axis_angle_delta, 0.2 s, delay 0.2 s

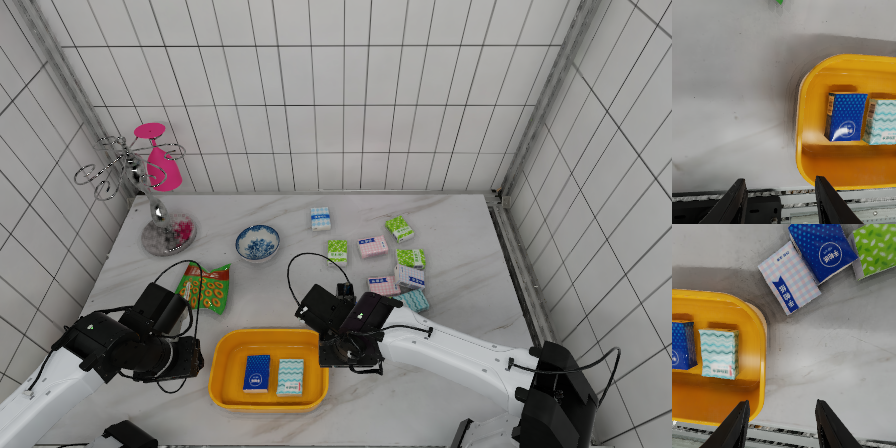R 179 -72 135, 24 12 -96, 5 -99 -12, 49. L 155 225 137, 23 -12 -97, 7 -99 14, 49. Camera -123 -68 878, 65 1 -76, 0 -100 -1

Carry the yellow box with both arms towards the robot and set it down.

right position: -0.2 0.2 0.9; rotation: 1.00 0.05 0.02 1.4; gripper: 4.9
left position: 0.5 -0.2 0.8; rotation: -0.25 -0.82 -0.52 1.8; gripper: 5.0
